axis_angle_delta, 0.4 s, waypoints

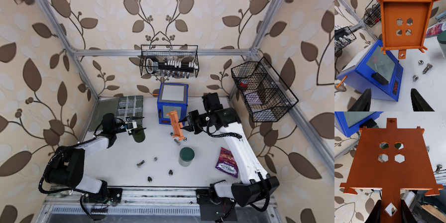R 259 -118 313, 23 74 -64, -76 -28 -59, 26. L 334 94 214, 29 -95 -8, -79 -19 -58, 56. Camera -127 -61 895, 63 2 -78, 1 -100 -2

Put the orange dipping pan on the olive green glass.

right position: 0.4 3.4 3.1; rotation: 0.91 0.13 0.39 14.3; gripper: 0.0
left position: -0.1 -0.4 0.8; rotation: -0.18 -0.84 -0.52 1.7; gripper: 5.5
